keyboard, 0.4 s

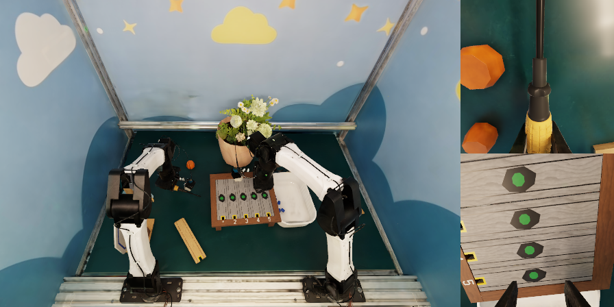R 124 744 458, -10 99 2, 3 -2 100, 48. L -238 846 510, 3 100 2, -31 2 -95, 19. Camera 890, 1 77 64, 100 -2 0

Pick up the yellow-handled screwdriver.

L> f11 x18
